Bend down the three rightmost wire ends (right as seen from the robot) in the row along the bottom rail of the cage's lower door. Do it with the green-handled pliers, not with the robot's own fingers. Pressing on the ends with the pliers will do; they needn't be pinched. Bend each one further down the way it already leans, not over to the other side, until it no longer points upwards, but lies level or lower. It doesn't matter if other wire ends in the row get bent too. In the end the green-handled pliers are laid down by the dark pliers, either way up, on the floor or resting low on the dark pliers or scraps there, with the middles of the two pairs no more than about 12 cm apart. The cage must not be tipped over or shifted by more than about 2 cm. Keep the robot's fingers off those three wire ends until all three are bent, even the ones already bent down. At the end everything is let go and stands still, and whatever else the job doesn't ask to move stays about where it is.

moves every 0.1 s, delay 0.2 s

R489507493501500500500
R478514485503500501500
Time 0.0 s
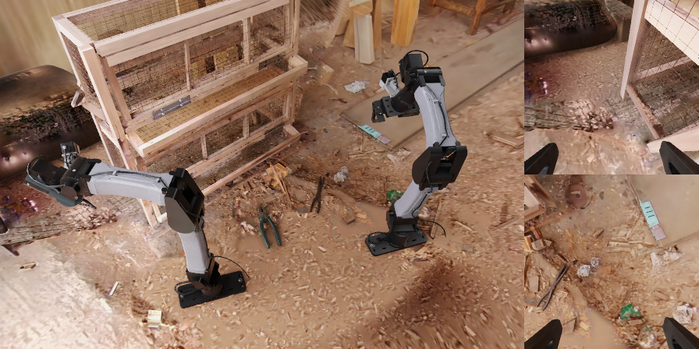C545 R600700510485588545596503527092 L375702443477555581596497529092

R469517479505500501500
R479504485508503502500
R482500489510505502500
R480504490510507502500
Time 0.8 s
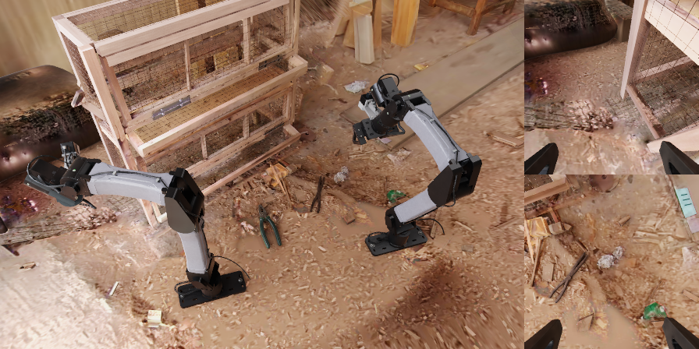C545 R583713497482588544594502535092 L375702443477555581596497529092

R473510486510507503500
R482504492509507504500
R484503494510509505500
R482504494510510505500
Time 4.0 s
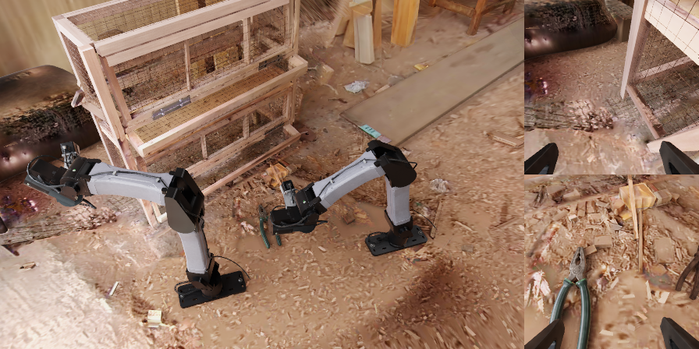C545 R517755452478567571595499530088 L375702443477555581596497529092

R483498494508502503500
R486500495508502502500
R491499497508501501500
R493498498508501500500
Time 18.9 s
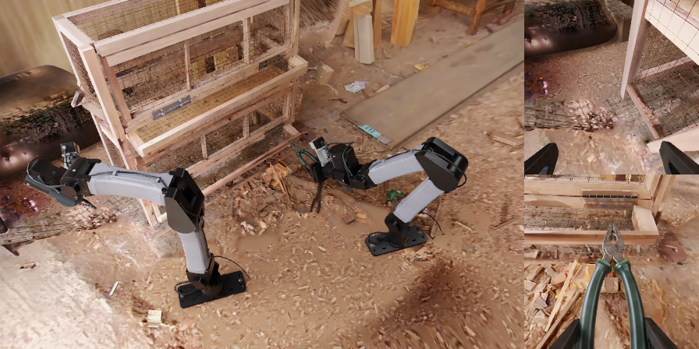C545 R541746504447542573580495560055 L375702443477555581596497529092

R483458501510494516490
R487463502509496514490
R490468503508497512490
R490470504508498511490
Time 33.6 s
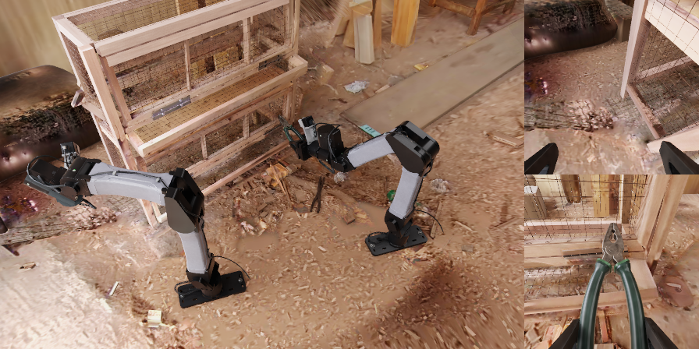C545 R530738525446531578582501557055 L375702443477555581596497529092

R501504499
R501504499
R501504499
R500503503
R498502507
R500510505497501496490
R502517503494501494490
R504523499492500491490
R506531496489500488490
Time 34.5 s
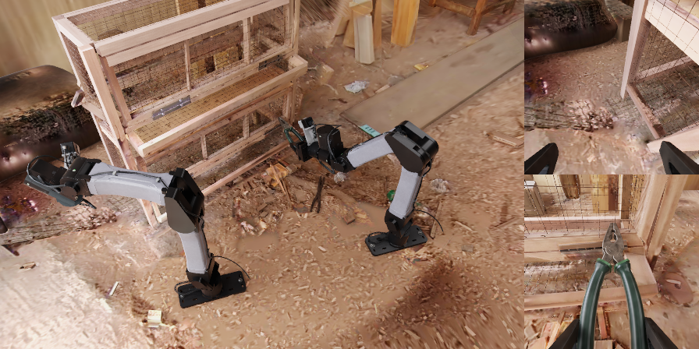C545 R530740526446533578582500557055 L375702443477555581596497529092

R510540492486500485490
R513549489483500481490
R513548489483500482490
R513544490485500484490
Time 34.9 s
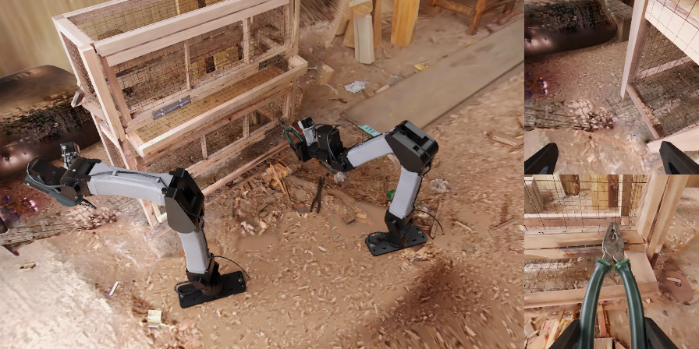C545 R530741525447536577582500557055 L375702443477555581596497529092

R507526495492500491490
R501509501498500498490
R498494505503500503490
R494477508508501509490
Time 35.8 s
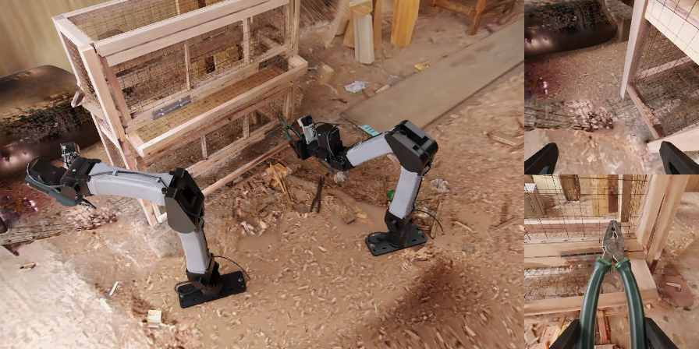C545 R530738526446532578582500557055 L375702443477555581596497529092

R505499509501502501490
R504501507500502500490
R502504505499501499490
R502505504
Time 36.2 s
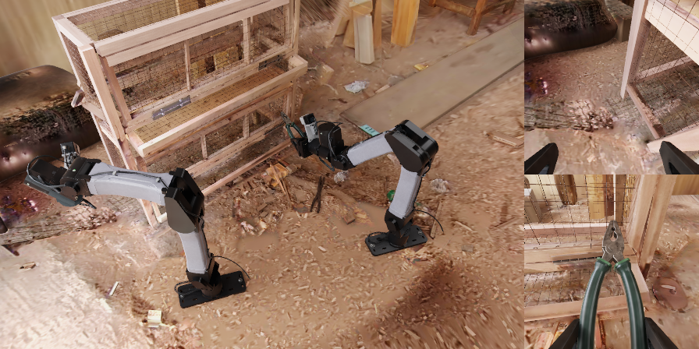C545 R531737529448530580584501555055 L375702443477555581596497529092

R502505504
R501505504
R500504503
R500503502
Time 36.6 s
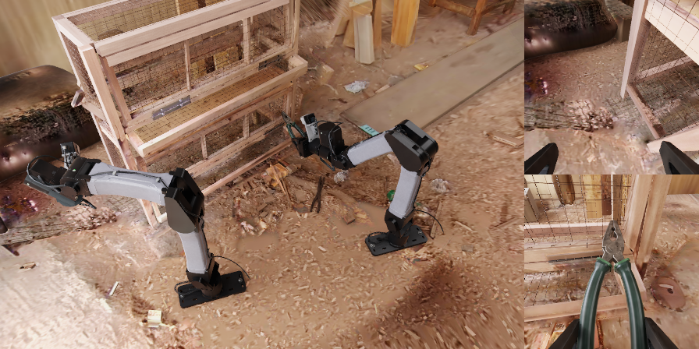C545 R532737529448531580584501554055 L375702443477555581596497529092

R500503502
R500502502
R500502502
R500502502
R499502502
R500502502
R500502501
R499502501
R499502501
R499502501
R499502501
R501511500496500496490
R503519499493500493490
R506527495490500490490
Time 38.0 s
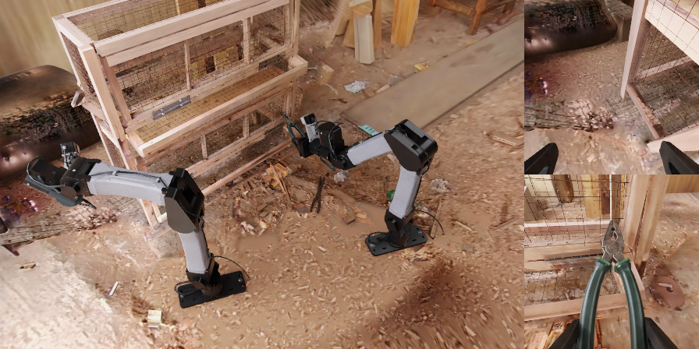C545 R532738530449532580584501554055 L375702443477555581596497529092

R507531493489500489490
R511540490485500485490
R514549486482500482490
R514547486483500483490
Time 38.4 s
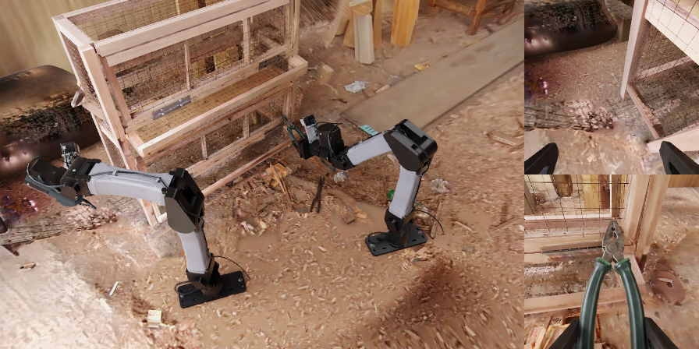C545 R533741529450535579584500554055 L375702443477555581596497529092

R513543487485500485490
R507525493492500492490
R501508499498500498490
R498493503503500503490
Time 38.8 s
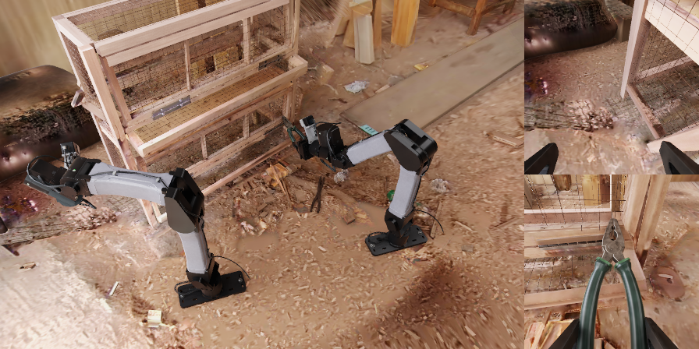C545 R533742529451538578584499554055 L375702443477555581596497529092

R494476507509500508490
R499475499509500509490
R504475490509499508490
R509481474506497506490
R509479464505495505490
R506472462506494507490
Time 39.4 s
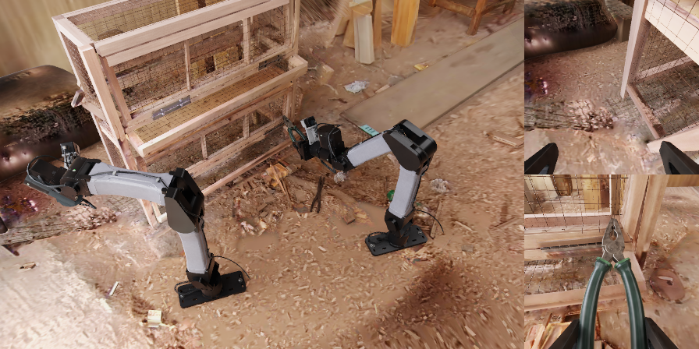C545 R534743528450535579584500554055 L375702443477555581596497529092

R499472470507494507490
R497480474505494505490
R498486477504495504490
R498486477504495504490
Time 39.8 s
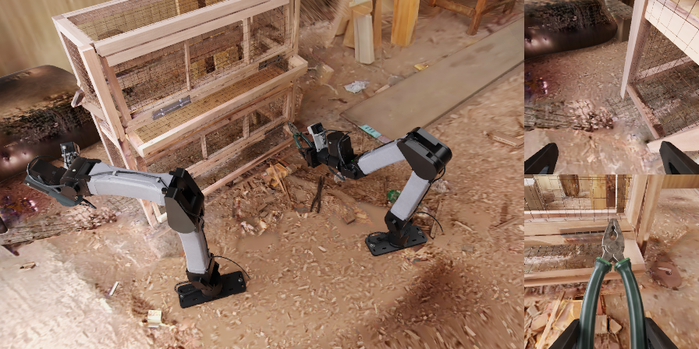C545 R538741518446533578582500557055 L375702443477555581596497529092

R497483479504495504490
R496482482504495504490
R497484485504496504490
R498488485503496503490
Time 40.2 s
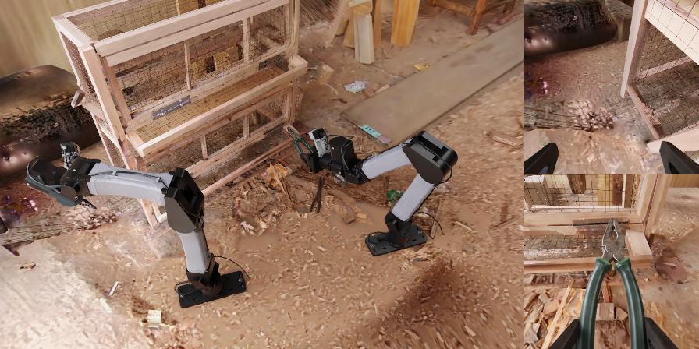C545 R539742513444533576580500560055 L375702443477555581596497529092

R498490485502496503490
R497488485503496503490
R497487486503497503490
R497487489503497503490
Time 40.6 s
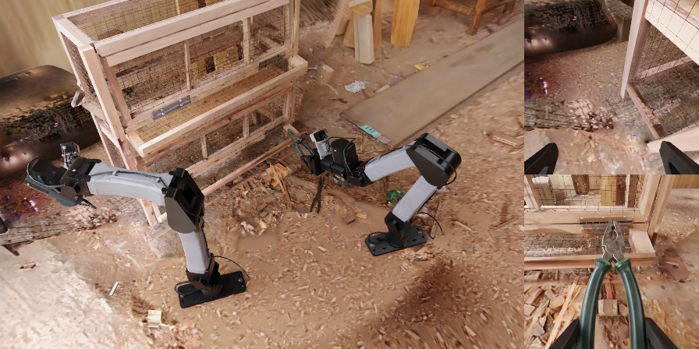C545 R539742510442533575579500561055 L375702443477555581596497529092

R497488492502498503490
R498488494502498503490
R498489494502498502490
R498489494502498502490
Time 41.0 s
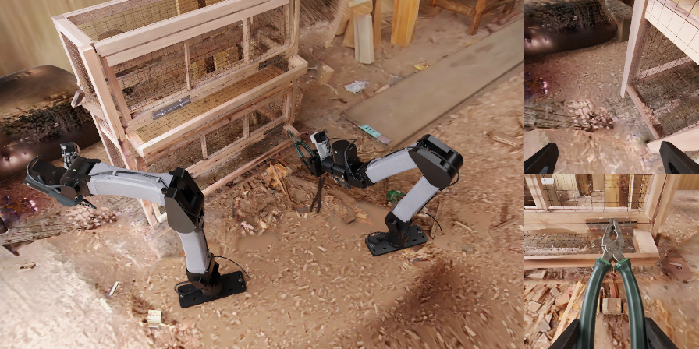C545 R539741508441532574578500562055 L375702443477555581596497529092

R498488495502498503490
R498488495502498503490
R498488495502499503490
R498488495502499503490
R498488495502499503490
R498488495503498503490
R498488494503498503490
R498488494502498503490
R498487495502499503490
R497486495503499503490
R497487495503498503490
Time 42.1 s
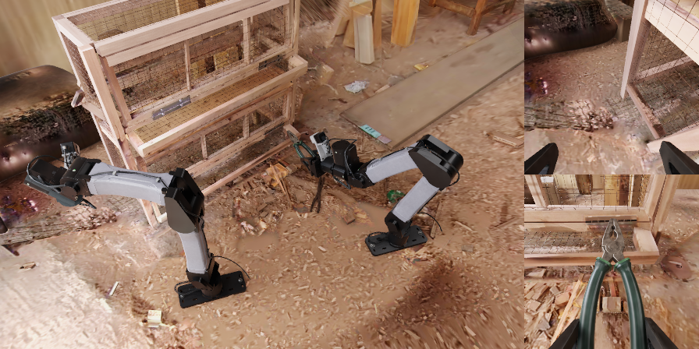C545 R539742508441533574578500562055 L375702443477555581596497529092

R497487495503498503490
R504489490500505503490
R511491485497513502490
R518493480495519502490
R525497482493524501490
R530502487492528500490
R533504489492530500490
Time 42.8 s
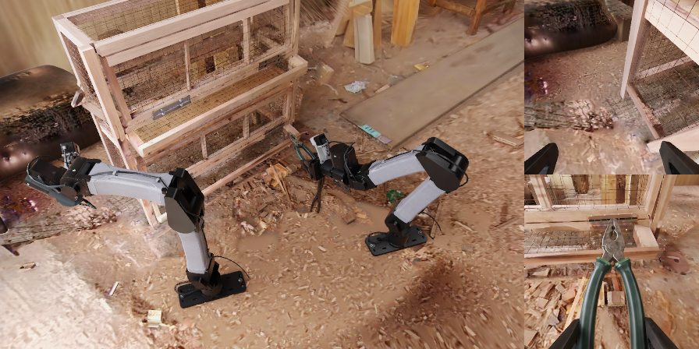C545 R539740503446535576582502557055 L375702443477555581596497529092

R532501490493530500490
R531495490494531502490
R531493489495532503490
R532497488495532502490
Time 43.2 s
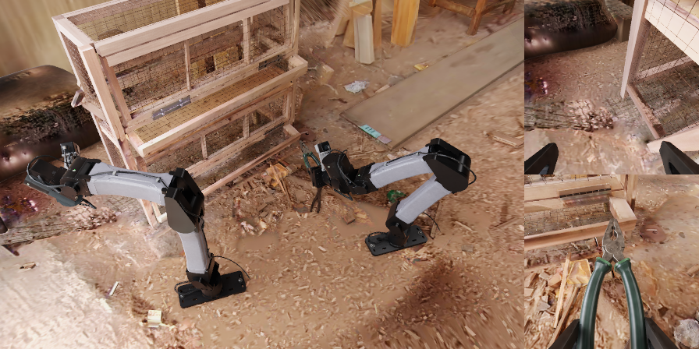C545 R545745497464545582592503538055 L375702443477555581596497529092

R536505486494533499490
R539512485494533496490
R543515483494533494490
R545513482495532493490
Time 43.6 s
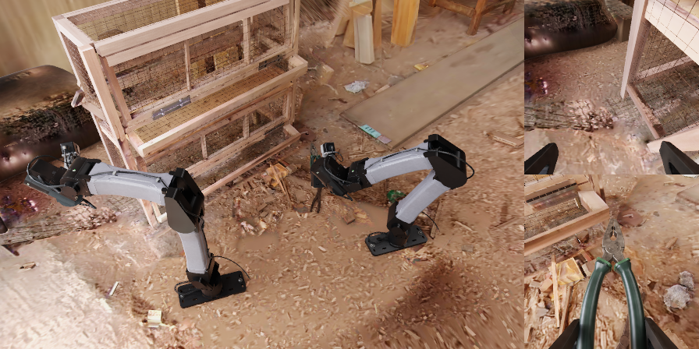C545 R548745493482551584598512513055 L375702443477555581596497529092

R546510482496531492490
R546506483498529491490
R540500488501522491490
R539499488500518489490
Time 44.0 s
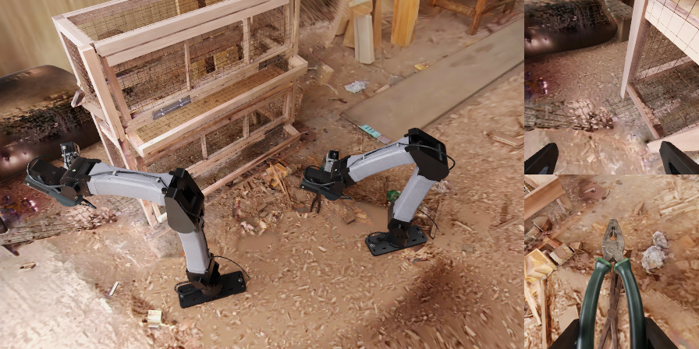C545 R553753487504562578598514484055 L375702443477555581596497529092

R536497489500515488490
R533496489499512487490
R531495490500510486490
R530493492501507485490
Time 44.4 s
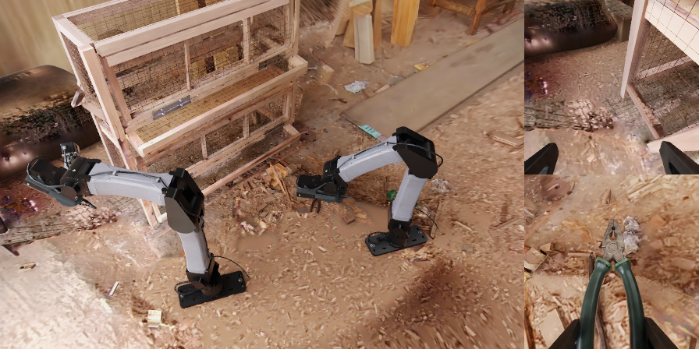C545 R557756485516566574593516466055 L375702443477555581596497529092

R527490494502503485490
R525487496502501484490
R527487498502499483490
R529489498502498481490
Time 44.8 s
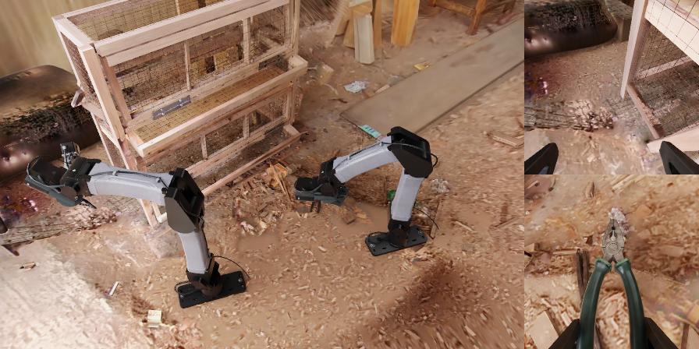C545 R559758483522569569588516456055 L375702443477555581596497529092

R531490499502498479490
R534491499502498478490
R534491499502498478490
R533491499502498479490
R533491499502498479490
R533491499502498479490
R533491498502497479490
R532491498502497479490
R532491498502498479490
R532490499503498479490
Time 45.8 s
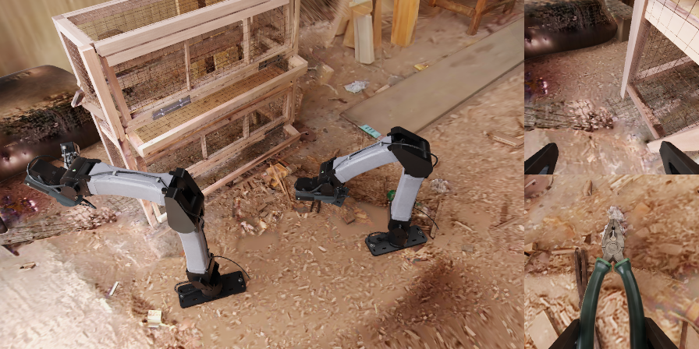C545 R560758482522569569588516455055 L375702443477555581596497529092

R532490499503498479490
R532490499503498479490
R532490499503498479490
R532490499503498479490
R532490500503498479490
R532490500503498479490
R532490500503498479490
R532490499503498479490
R532490499503498479490
R531490500503498480490
R529490500503498481490
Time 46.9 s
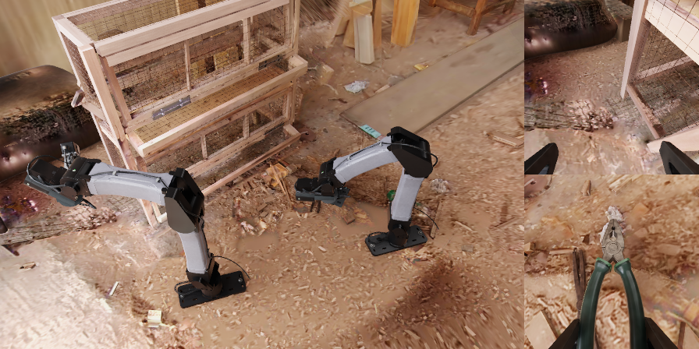C545 R560759482523569568588515455055 L375702443477555581596497529092

R529489500503498481490
R529489500503498481490
R529489500503498481490
R528489500503498481490
R528489500503498481490
R527490501503498482490
R525490501503498483490
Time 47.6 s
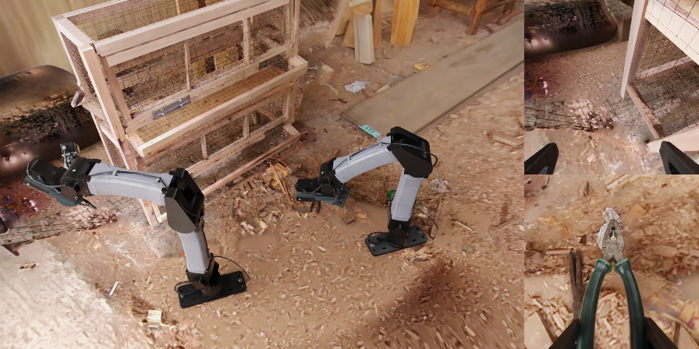C545 R561759482524569568588513455055 L375702443477555581596497529092

R525490501503498484490
R524489501503498484490
R524489501503498484490
R524489501503498484490
R524489501503498484490
R524489501503498484490
R524489501503498484490
R524489501503498484490
R522490501503498485490
R520492500502498487490
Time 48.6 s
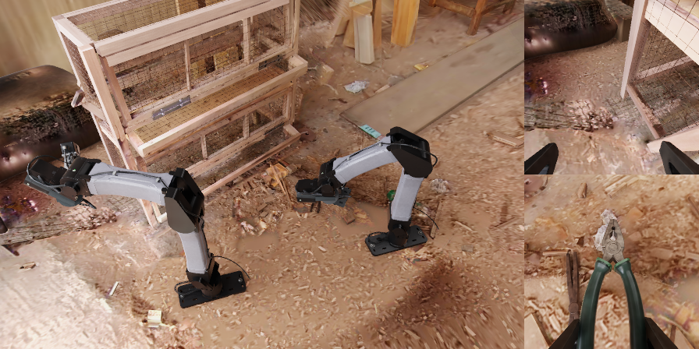C545 R562758482526568569589511456055 L375702443477555581596497529092

R516494499500499489490
R514495498499499490490
R513495498499499491490
R512495498499499491490
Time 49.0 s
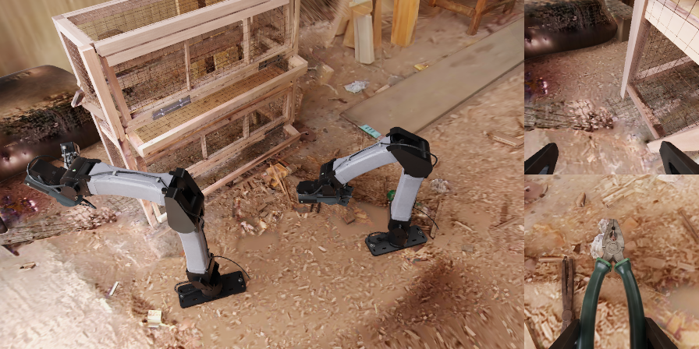C545 R565757483528565571590508457055 L375702443477555581596497529092

R512495498499499492490
R512495498499499492490
R512495497499499492490
R512495498499499492490
R515509501499499491490
R519524505498499490490
R517523505498499491490
R511524506498499494490
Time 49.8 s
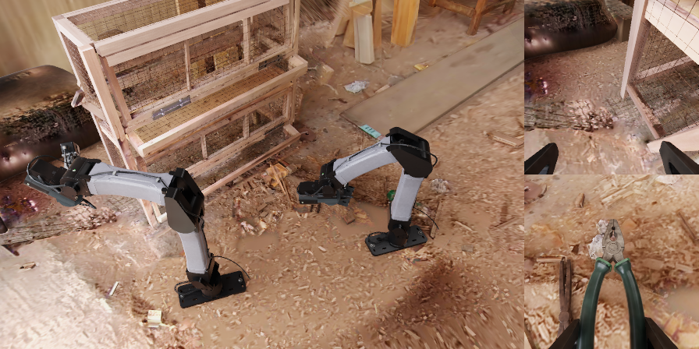C545 R566759483530564571590506457055 L375702443477555581596497529092

R507523507499499496490
R508527506499499495490
R509527505499500495490
R506518504499500496490
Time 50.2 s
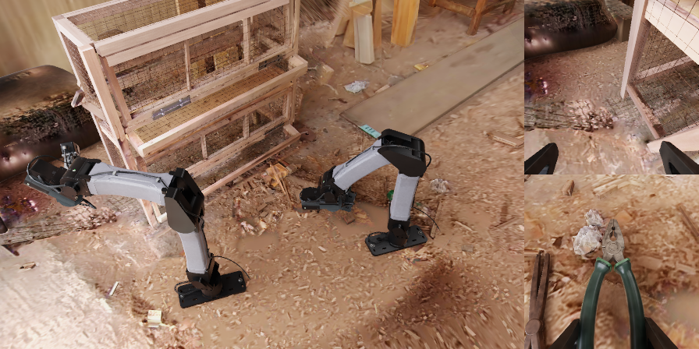C545 R569766484532564570591501458055 L375702443477555581596497529092

R504514503
R505512502499499497490
R507514501498500496490
R508515499497501496490
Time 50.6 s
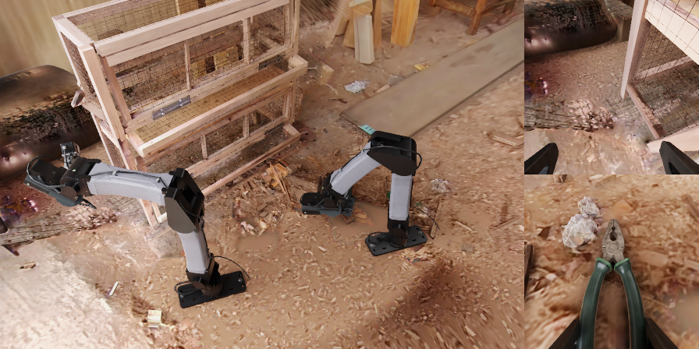C545 R571773484533563570591499458055 L375702443477555581596497529092

R508515498496502497490
R509515496494502498490
R506514495494502499490
R503514495494503501490
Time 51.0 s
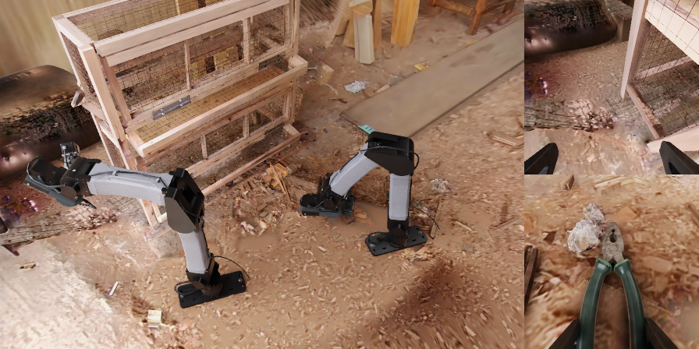C545 R571773486533559574592498460055 L375702443477555581596497529092

R500513496494503502490
R497513496494503504490
R495513497494503505490
R495513497494503504490
R495512497494503504490
R495513497494503504490
R495513497494503504490
R495513497494503504490
R495512497494503505490
R495512497494503504490
R495513497494503504490
R495512497494503504490
R495513497494503504490
R495513497494503504490
R495512497494503504490
R495512497494503504490
R495512497494503504527
R495513497494503504527
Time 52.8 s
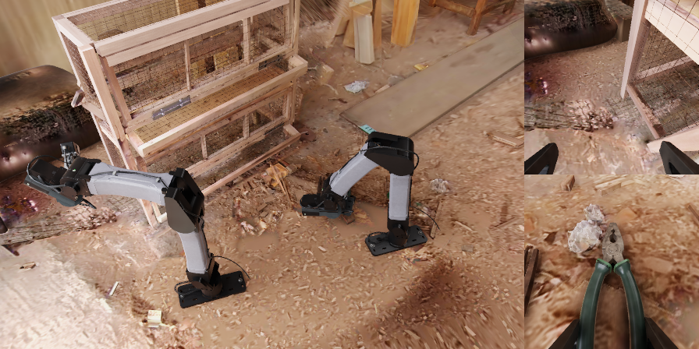C545 R571773486533558574592499460055 L375702443477555581596497529092

R496513496494503504524
R504515492492503501500
R505515492492504501500
R506515492492504501500
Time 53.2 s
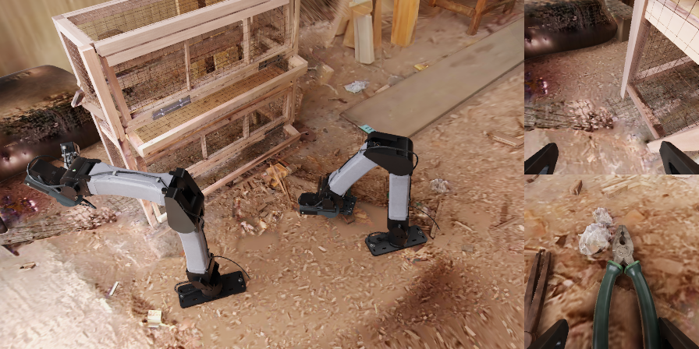C545 R568772487531558576592502461081 L375702443477555581596497529092

R505502491492504501500
R505489490491504501500
R504475489491504501500
R504461488492503501500
R505450487493502500500
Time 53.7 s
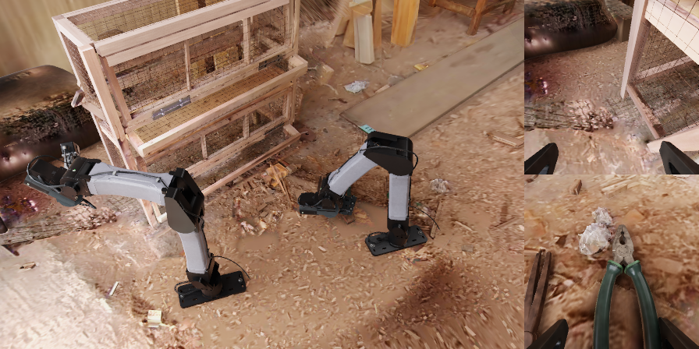C545 R568771487531558575592503460081 L375702443477555581596497529092

R509446485493502497500
R511443482492502495500
R512441480492501494500
R516458482492501493500
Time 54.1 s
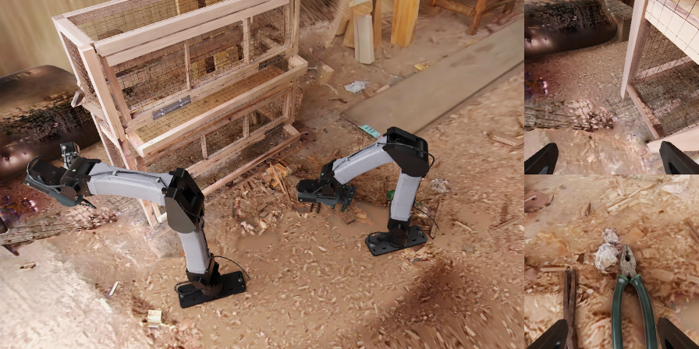C545 R564757487529560575591508459081 L375702443477555581596497529092

R519477485492502493500
R521492487492502492500
R516497488493502495500
R512497489493501496500
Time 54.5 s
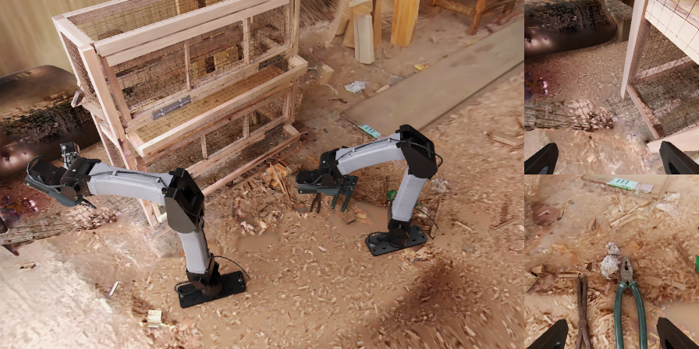C545 R564745485529560574591507459081 L375702443477555581596497529092

R511498489493501497500
R510498489493501497500
R510498489493501497500
R510498490493501497500
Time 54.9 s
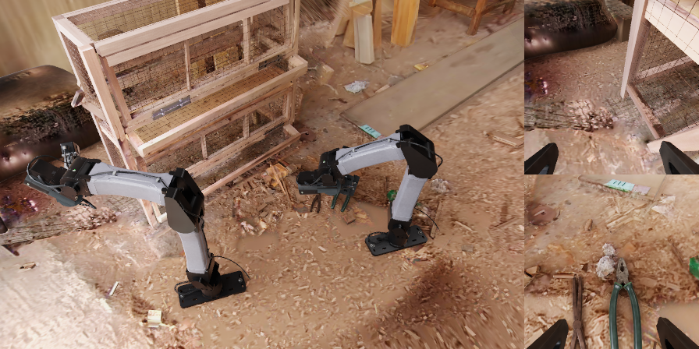C545 R565745485531560574591505458081 L375702443477555581596497529092

R510498490493501498500
R510498490493501498500
R510498490493501498500
R510498490494501498500
R510498490494501498500
R509497491494501498500
R508497492495501498500
R507497492495501498500
R507497492496501498500
